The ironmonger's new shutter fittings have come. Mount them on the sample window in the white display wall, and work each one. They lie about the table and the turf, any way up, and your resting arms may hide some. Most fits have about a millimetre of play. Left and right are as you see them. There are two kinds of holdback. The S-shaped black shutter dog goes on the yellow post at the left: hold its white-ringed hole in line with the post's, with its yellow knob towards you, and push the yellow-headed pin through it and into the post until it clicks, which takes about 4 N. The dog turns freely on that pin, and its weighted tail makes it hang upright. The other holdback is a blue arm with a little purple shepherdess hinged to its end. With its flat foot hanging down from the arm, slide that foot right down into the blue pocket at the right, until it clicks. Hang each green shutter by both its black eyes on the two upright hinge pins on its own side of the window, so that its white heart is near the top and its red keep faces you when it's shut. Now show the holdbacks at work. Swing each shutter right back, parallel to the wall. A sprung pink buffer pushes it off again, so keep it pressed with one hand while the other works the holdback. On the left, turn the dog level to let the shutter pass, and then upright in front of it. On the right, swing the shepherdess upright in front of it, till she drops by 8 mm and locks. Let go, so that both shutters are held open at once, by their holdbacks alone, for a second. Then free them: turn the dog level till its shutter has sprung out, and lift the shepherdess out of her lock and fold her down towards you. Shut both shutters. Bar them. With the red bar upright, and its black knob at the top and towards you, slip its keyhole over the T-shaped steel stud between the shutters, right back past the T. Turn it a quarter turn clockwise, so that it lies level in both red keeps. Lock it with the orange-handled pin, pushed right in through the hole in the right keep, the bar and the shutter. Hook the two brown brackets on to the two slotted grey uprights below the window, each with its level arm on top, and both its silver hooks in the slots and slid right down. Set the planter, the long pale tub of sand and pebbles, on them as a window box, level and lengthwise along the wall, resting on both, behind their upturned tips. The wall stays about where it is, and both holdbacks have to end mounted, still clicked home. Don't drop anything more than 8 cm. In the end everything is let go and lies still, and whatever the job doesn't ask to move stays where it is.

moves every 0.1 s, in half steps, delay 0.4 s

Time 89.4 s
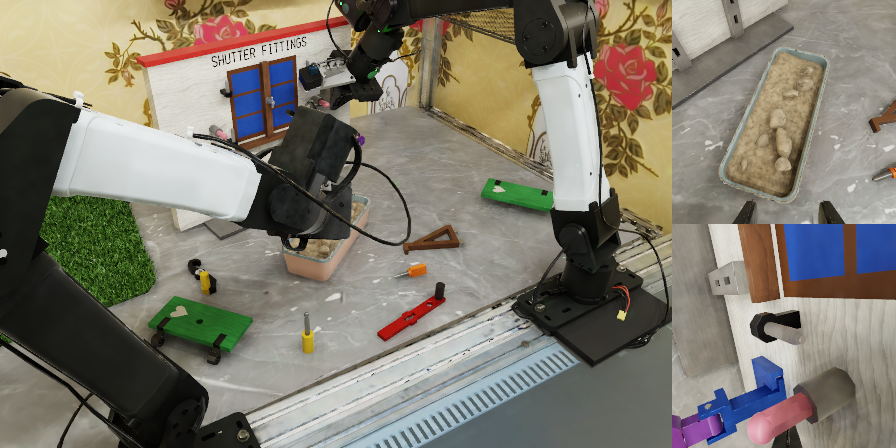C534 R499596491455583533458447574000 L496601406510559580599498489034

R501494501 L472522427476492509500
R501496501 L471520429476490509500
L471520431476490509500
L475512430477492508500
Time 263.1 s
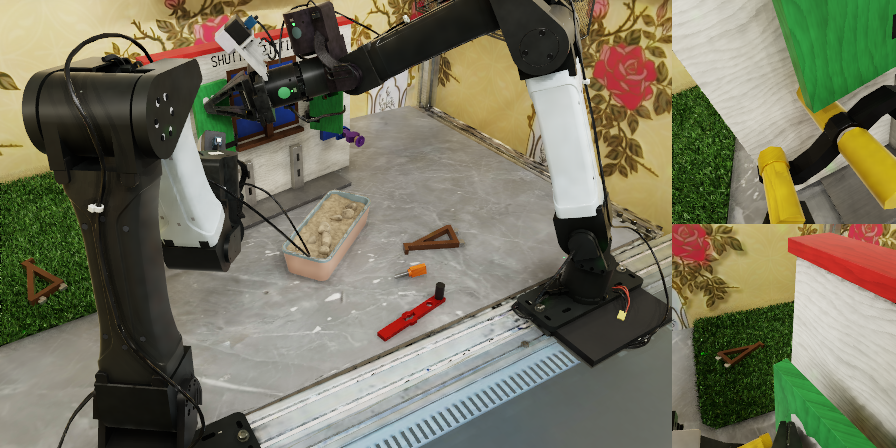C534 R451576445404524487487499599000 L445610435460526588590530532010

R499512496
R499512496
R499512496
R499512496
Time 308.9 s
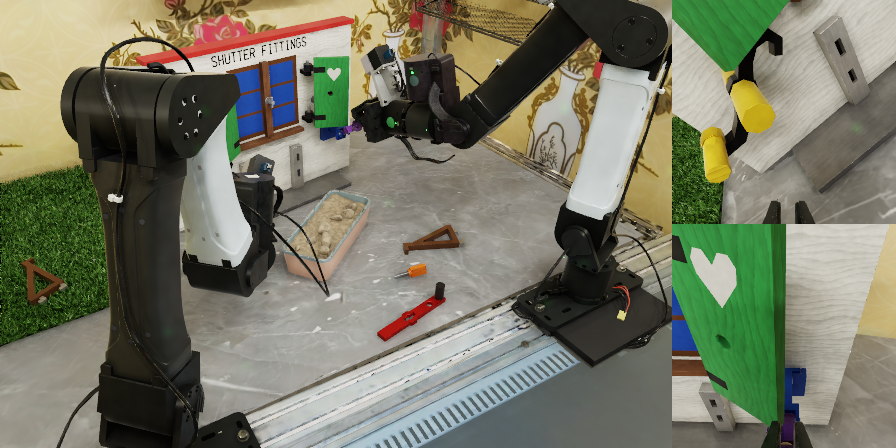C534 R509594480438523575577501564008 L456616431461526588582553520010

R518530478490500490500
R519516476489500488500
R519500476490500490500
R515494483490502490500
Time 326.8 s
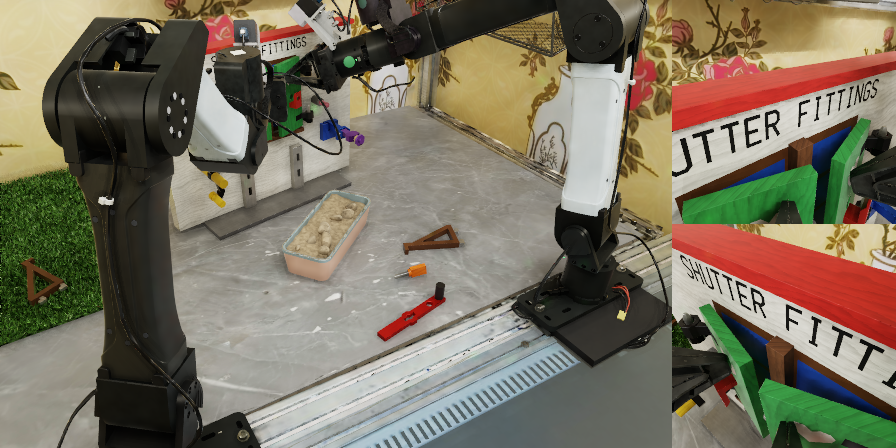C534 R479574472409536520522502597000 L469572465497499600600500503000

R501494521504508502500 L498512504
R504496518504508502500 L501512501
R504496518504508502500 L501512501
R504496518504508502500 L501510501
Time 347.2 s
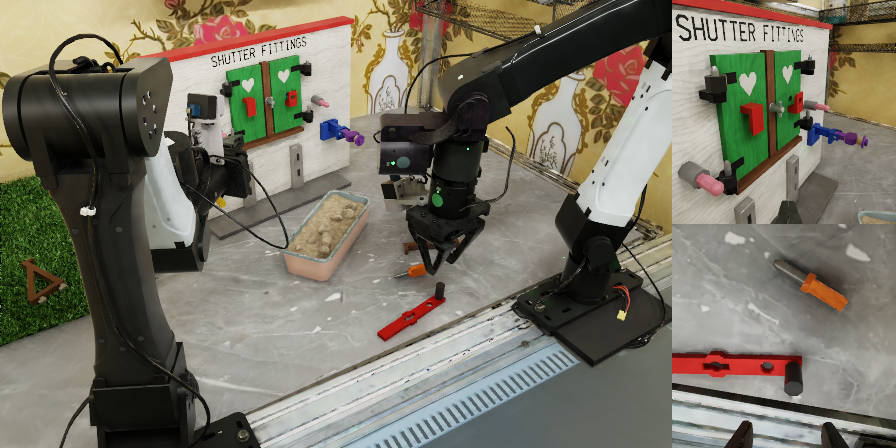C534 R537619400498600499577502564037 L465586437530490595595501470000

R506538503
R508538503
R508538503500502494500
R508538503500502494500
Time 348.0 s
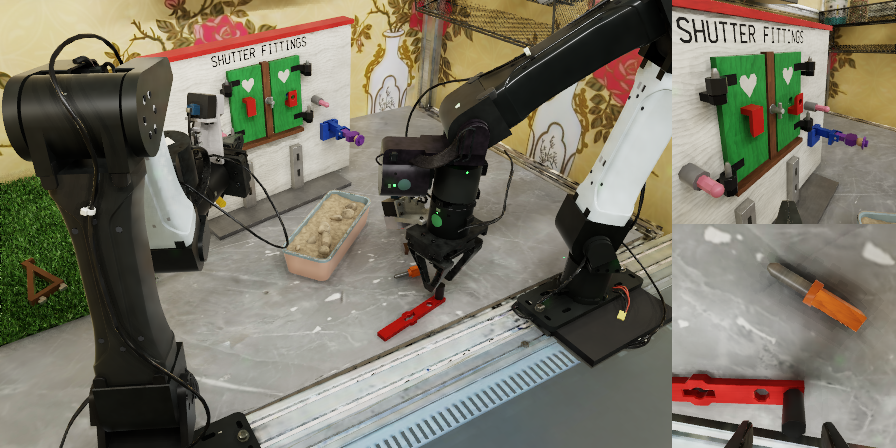C534 R537627400497600499577503564037 L465586437530490595595501470000

R513520502499500493500
R514520503499500493500
R514520503500500492500
R516518502499500493500
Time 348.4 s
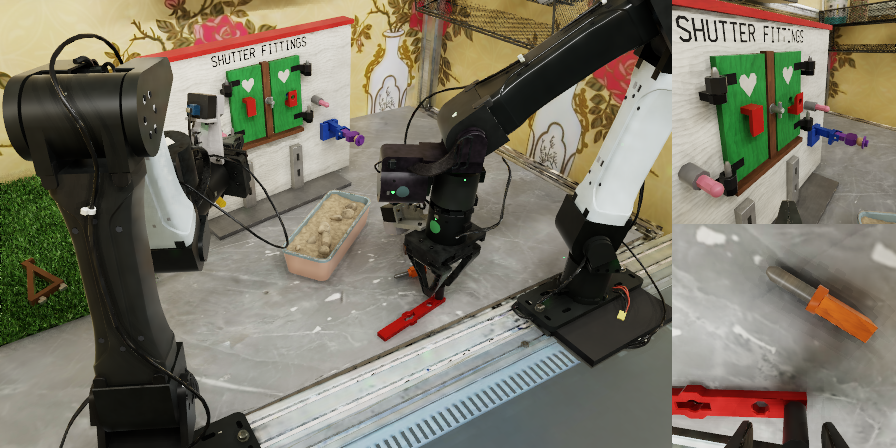C534 R536629400496600499577503564037 L465586437530490595595501470000

R516518502499500493500
R514518503499500493500
R513518502499500493500
R513518502499500493500
R514518503499500493500
R513518502500500494500
R513516502500500494500
R513516502500500494500
R516518502499500493500
R514518503499500493500
R520522503500500492500
R523526503499500490500
R525528503500502489500
R518520502500500492500
R510512502500500494500
R508510503
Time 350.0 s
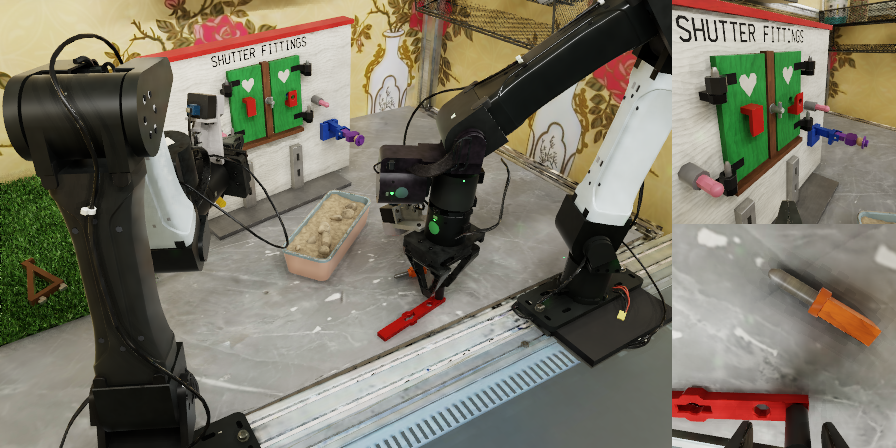C534 R536629400497600499577503564037 L465586437530490595595501470000

R508510503
R508510503
R508510503
R508510503
R508510503
R508510503
R508510503
R508510503
R507508502
R507506502
R507506502
R506506503
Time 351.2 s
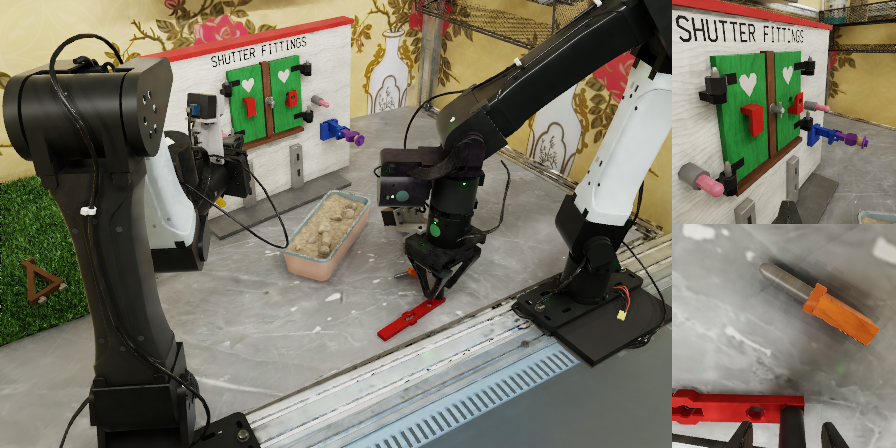C534 R537630400499600499577502564037 L465586437530490595595501470000

R507506502
R504506502
R506506503
R507506502
R504506502
R504506502
R504506502
R504504502
R504504502
R504504502
R504504502
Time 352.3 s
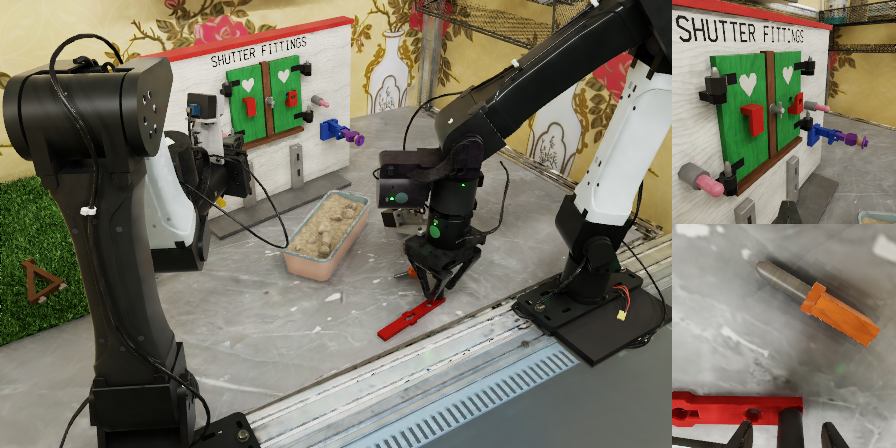C534 R537631400499600499577501564037 L465586437530490595595501470000

R504504502
R504504502
R504504502
R504504502
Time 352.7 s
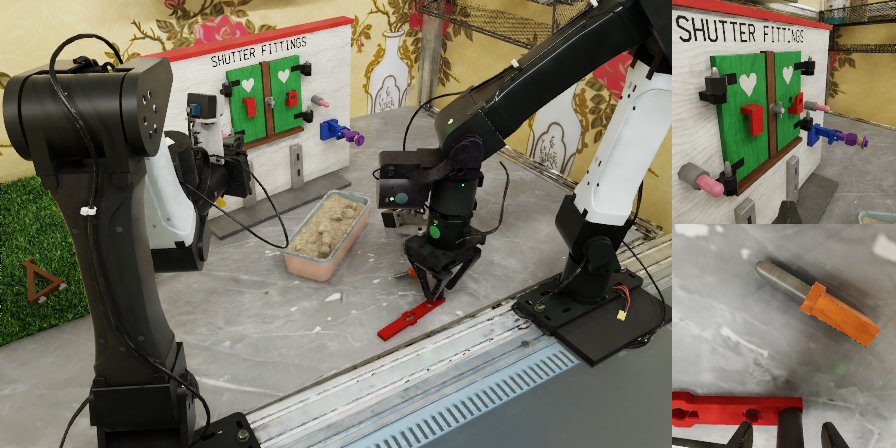C534 R537631400499600499577501564037 L465586437530490595595501470000

R504504502
R504504502
hold
hold
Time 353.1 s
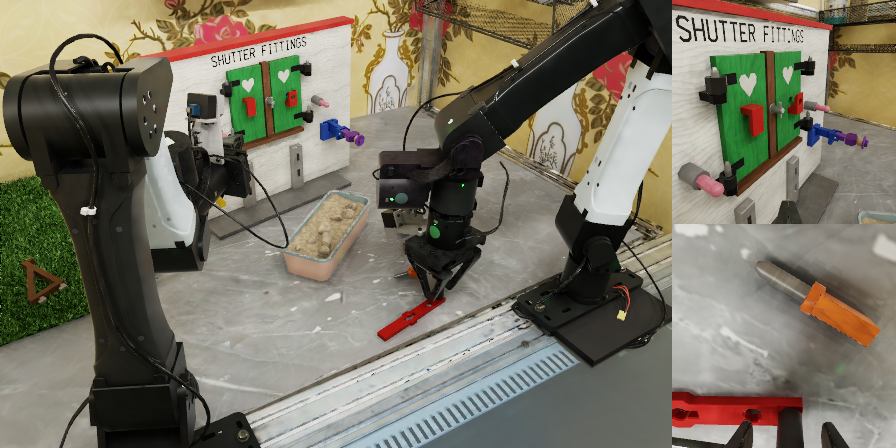C534 R538631400499600499577501564037 L465586437530490595595501470000

hold
hold
R500500500500500500462
R500500500500500500462
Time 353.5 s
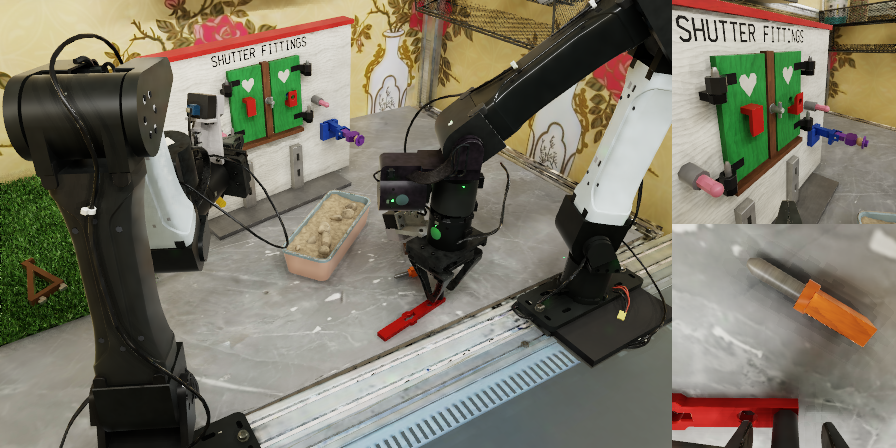C534 R538631400500600499577501563037 L465586437530490595595501470000

R500500500500500500484
R500500500500500500488
R500500500500500500488
R500498500500500500488
R500470500
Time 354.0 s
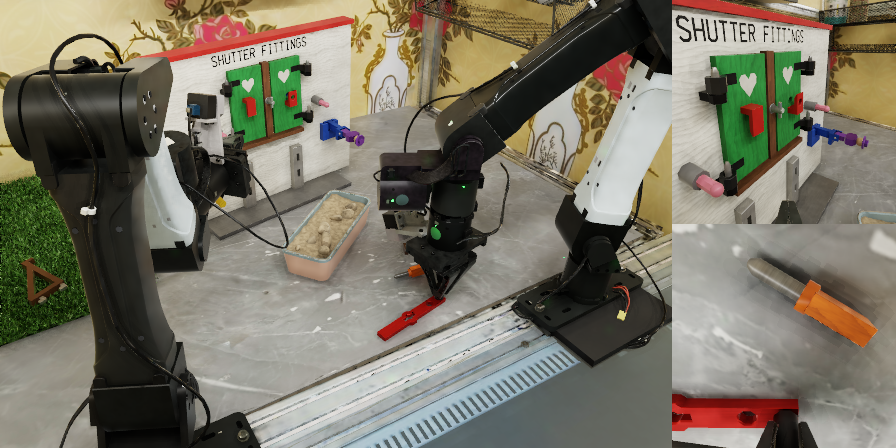C534 R538631400500600499577501563012 L465586437530490595595501470000

R500442500
R494412506504496502490
R484392510508492503490
R477398525521484502490
R478412538534478495490
R478428549543472493490
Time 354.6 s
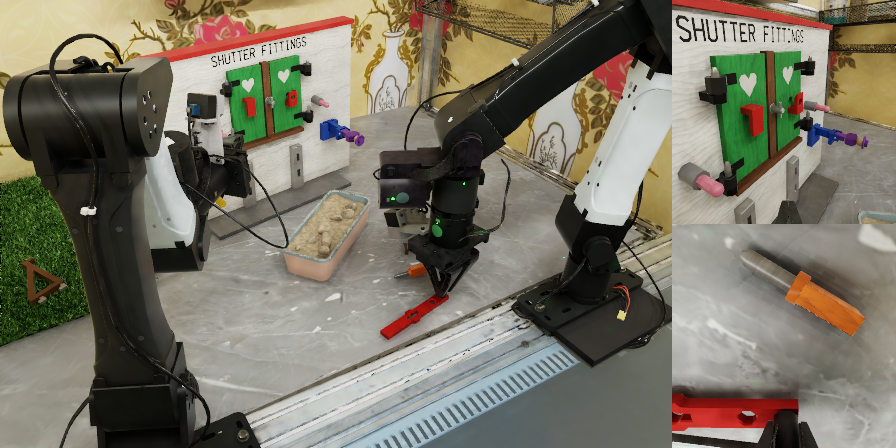C534 R539629400501600499577499564013 L465586437530490595595501470000

R472436555546470490490
R469440557548468490490
R465436559551468493490
R462434559552466494490
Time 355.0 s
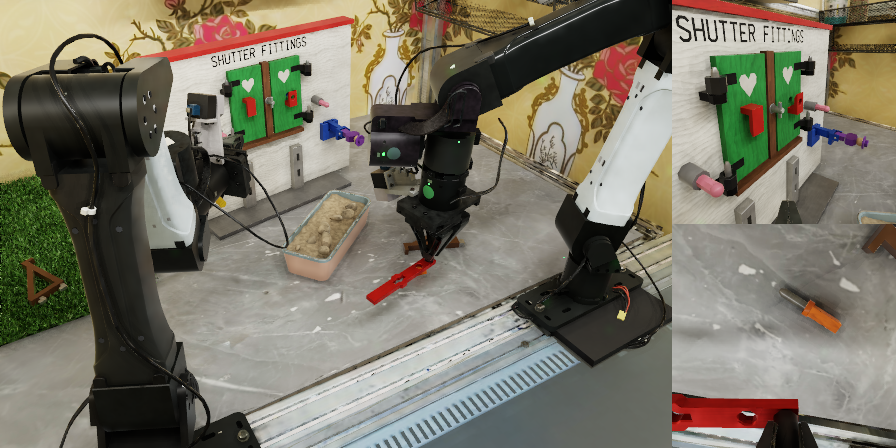C534 R532613404498599510572495569013 L465586437530490595595501470000

R459434558552466494490
R456434561552466494490
R455434560552466494490
R453432561552466497490
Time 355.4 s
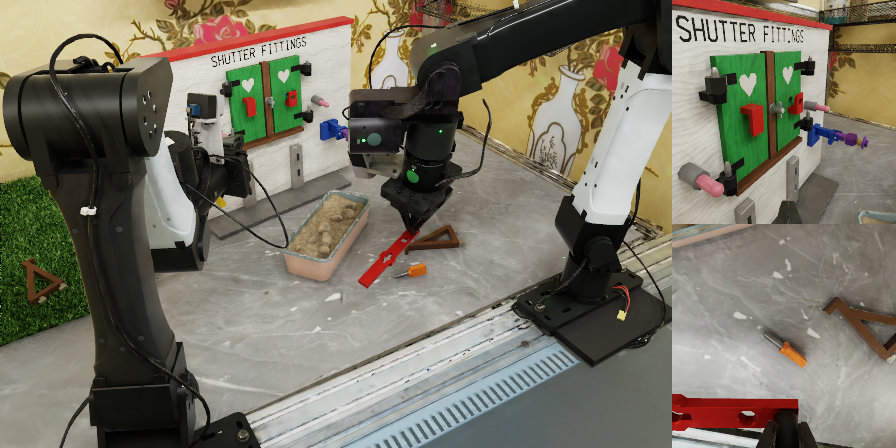C534 R527607410499596527563479575013 L465586437530490595595501470000

R450430561552468497490
R445430561554468498490
R441430559554468501490
R438430559554468501490
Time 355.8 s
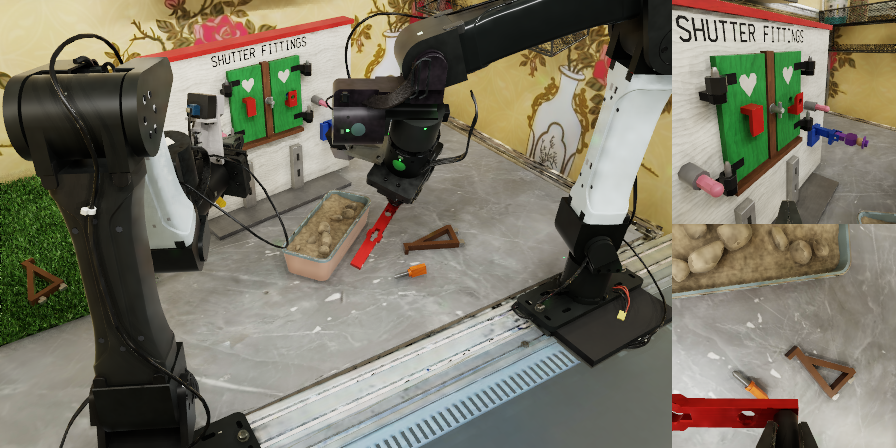C534 R521600419496587549548458577013 L465586437530490595595501470000

R436428558554468504490
R438428559554468504490
R439430561555470503490
R442430558555470503490
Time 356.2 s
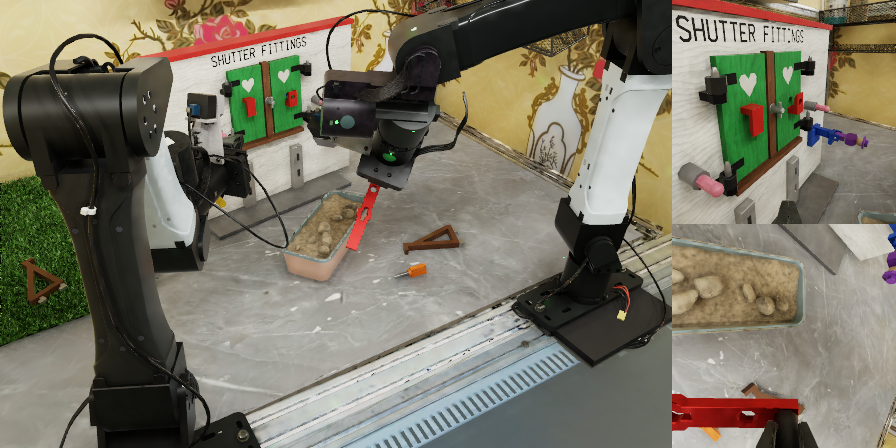C534 R514593426488575566532441574013 L465586437530490595595501470000

R442422558554470507490
R441414557554470510490
R438408554553470513490
R435406551553470513490
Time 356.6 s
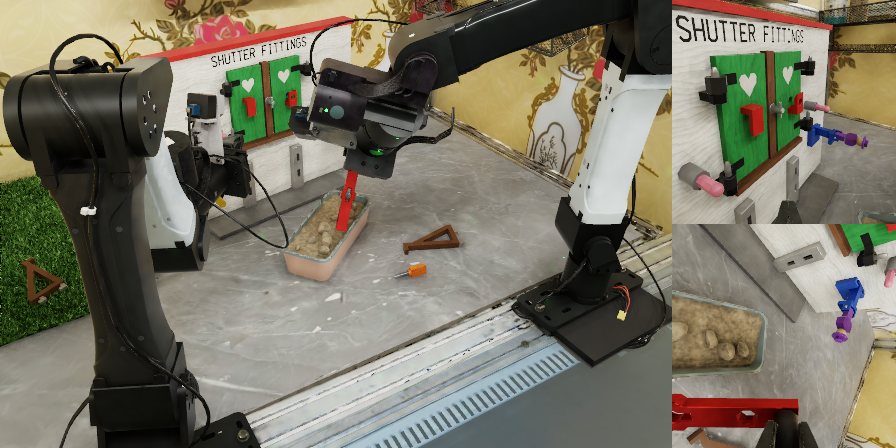C534 R508590433480562576519426565013 L465586437530490595595501470000

R435406551553468515490
R437402549552468517490
R434398547550466518490
R430394539552464520490
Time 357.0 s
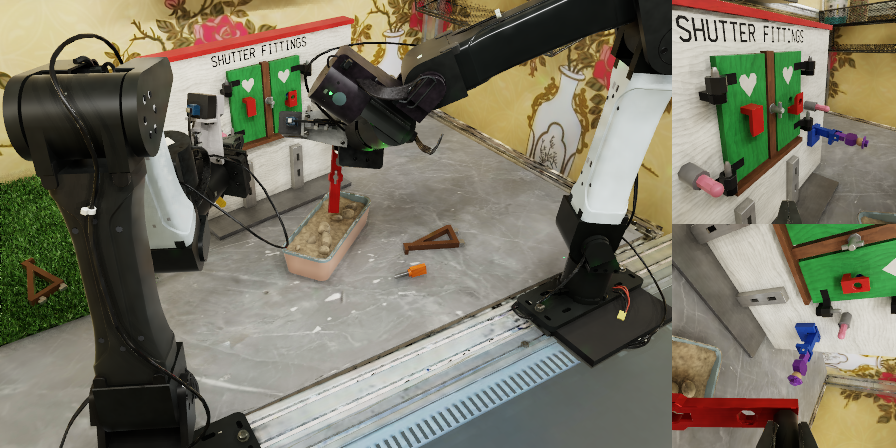C534 R501586441468546583505413550013 L465586437530490595595501470000

R428400538552462520490
R431418535546466517490
R439428528541470514490
R447430520535472516490
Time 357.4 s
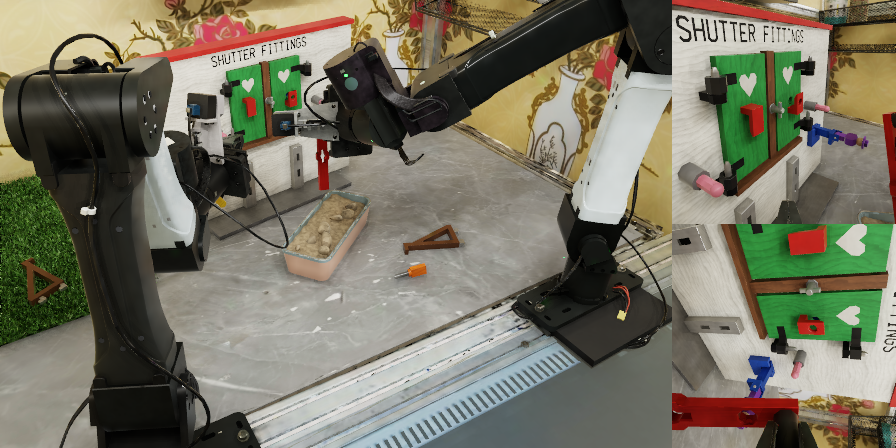C534 R495581450457528586497405530012 L465586437530490595595501470000

R457432510528478518490
R464436509519484520490
R469442508512488519490
R472444508509490519490
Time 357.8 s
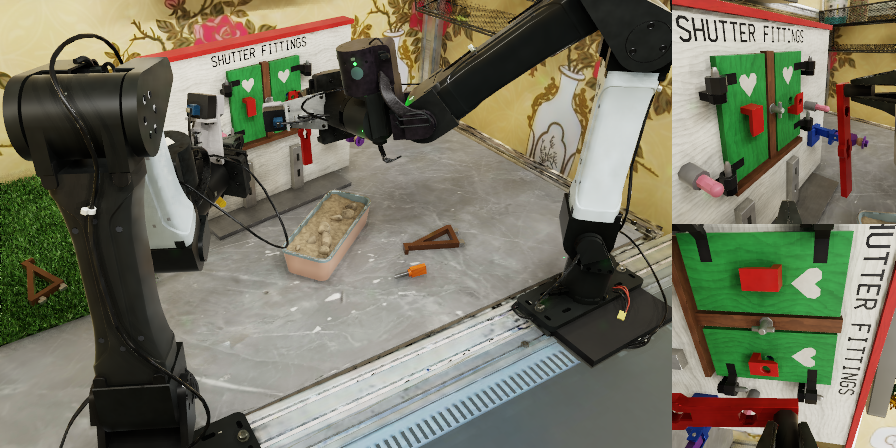C534 R486577458444512582493401510012 L465586437530490595595501470000

R471442511508492520490
R471440511508494520490
R471444511507494521490
R474444508507494521490
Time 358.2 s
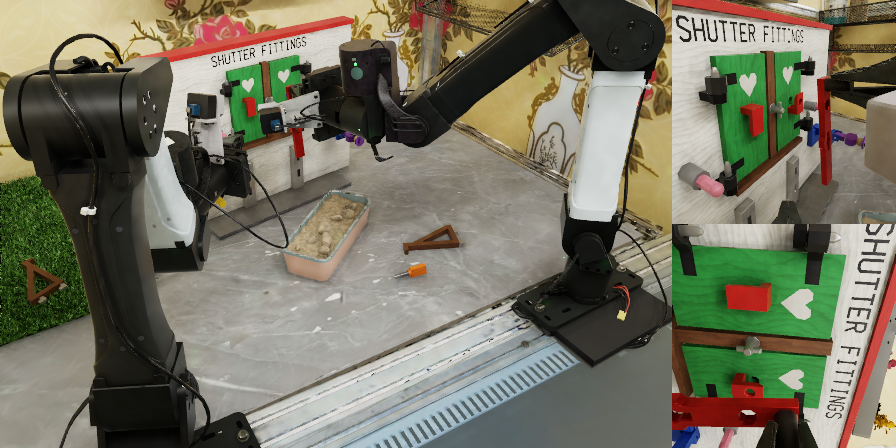C534 R484576460441509580491400504012 L465586437530490595595501470000

R480446505507496521490
R484444501507496521490
R484444498507496521490
R486444500507496521490
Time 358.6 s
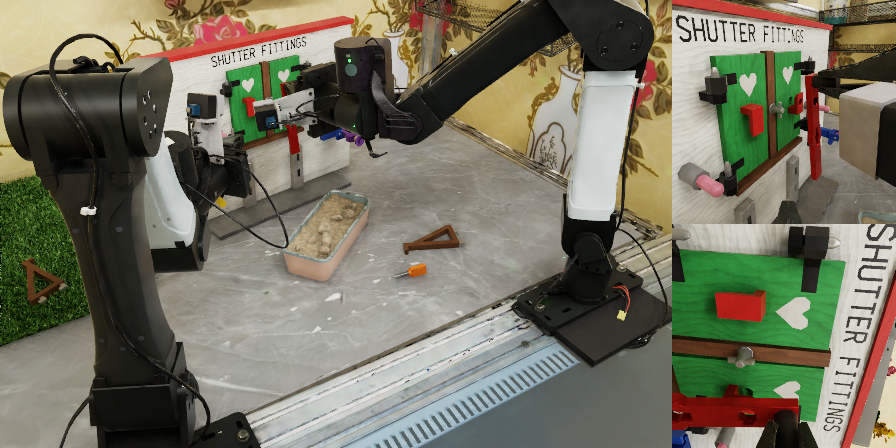C534 R481576462439508579491400503013 L465586437530490595595501470000

R486444500505496520490
R487444498505496520490
R487444498505496520490
R487446498505496520490
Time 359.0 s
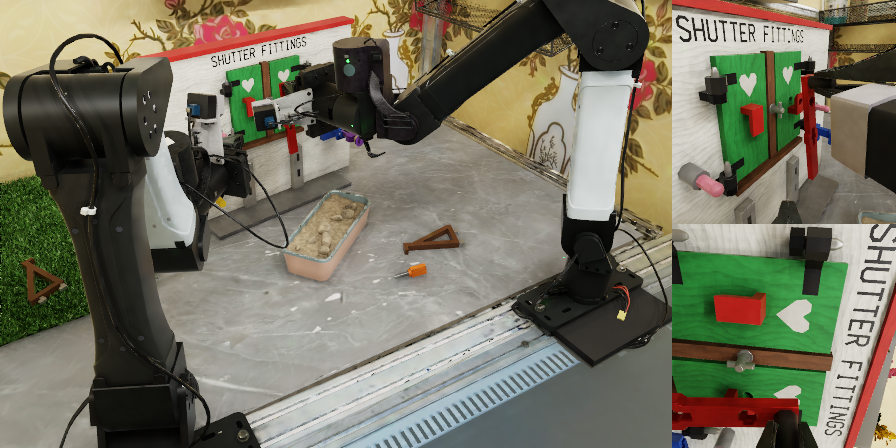C534 R481576462439508579492400503013 L465586437530490595595501470000

R487446498505496520490
R487446498505498520490
R487446498505498520490
R489446500505498520490
R487446498505498520490
R487446498505496520490
R487446498505498520490
R487446498505498520490
R500500500500500500490
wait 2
R497490500
R497486500501500507490
R497484500501500507490
R497488500
R500496500500500503490
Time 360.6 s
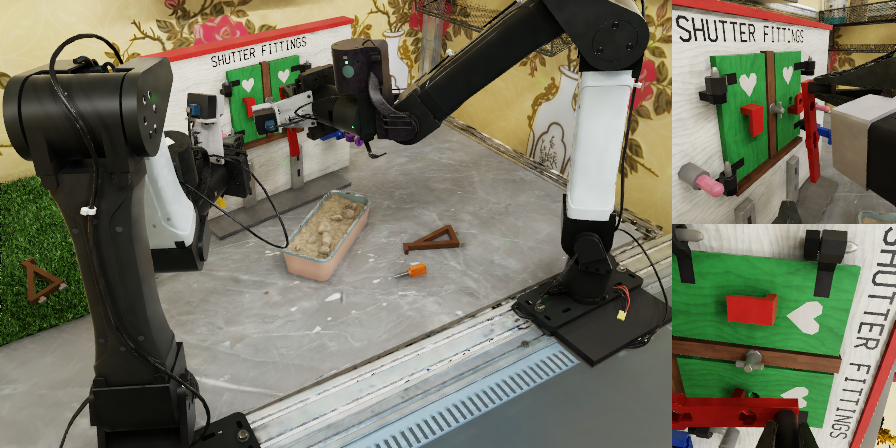C534 R481577462439510579489401504013 L465586437530490595595501470000

R500498500500500500490
hold
R500494500
R500490500
R499488501501500507490
R497488500501500507490
R497486500501500507490
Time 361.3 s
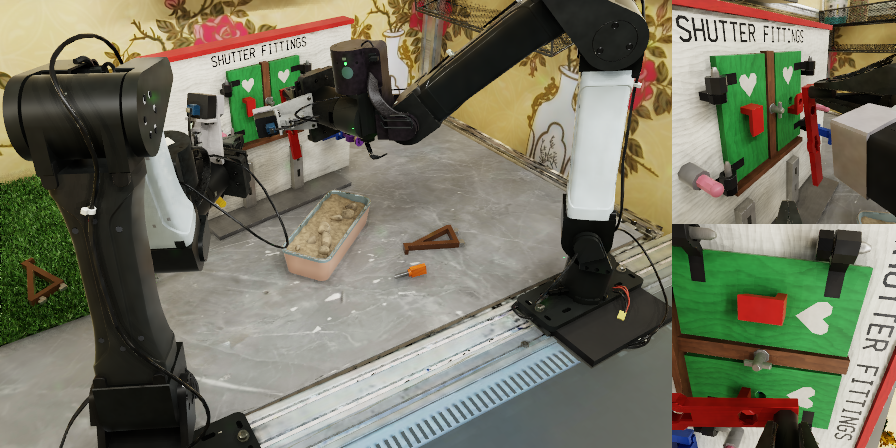C534 R481578462439512579487401504013 L465586437530490595595501470000

R497486500501500507490
R497486500501500507490
R497486500501500507490
R497486500501500507490
R497486500501500507490
R497486500501500507490
R497488500501500507490
R499490499
R500492500
R500496500
hold
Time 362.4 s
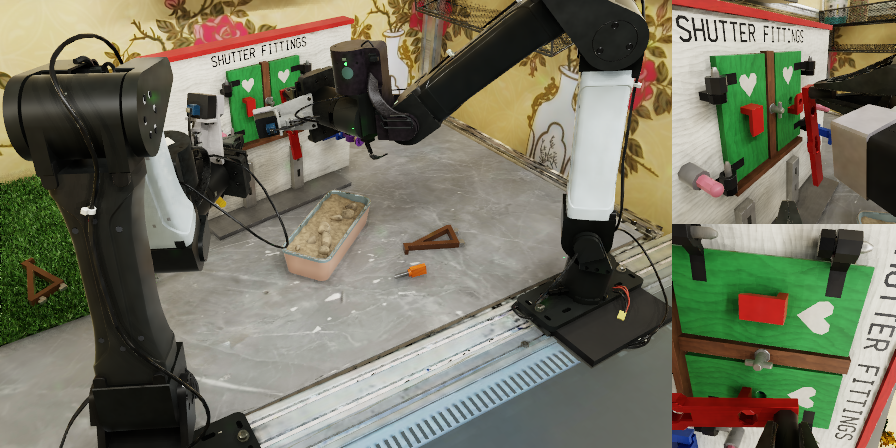C534 R481578462439511579487401504013 L465586437530490595595501470000

hold
R497488500501500504490
R494476500503498509490
R490466501504498513490
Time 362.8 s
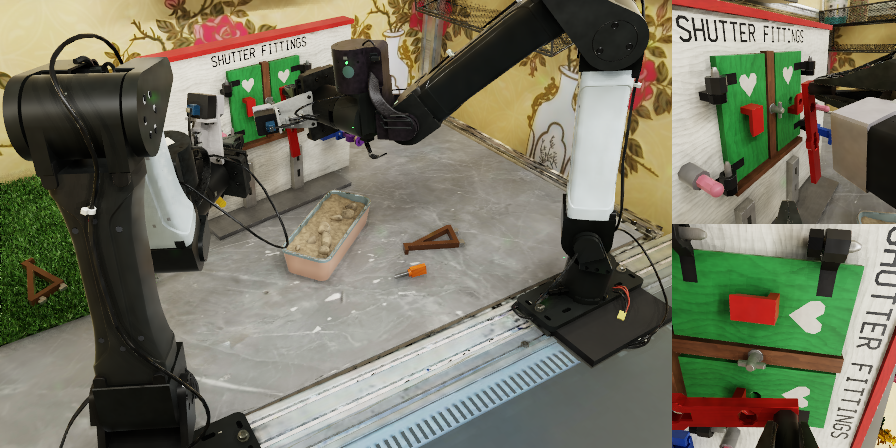C534 R481577462439510579489401504013 L465586437530490595595501470000

R489458503504498516490
R486452502504498518490
R486446502505498520490
R486452502504498518490
R490462501502498514490
R491472503501498510490
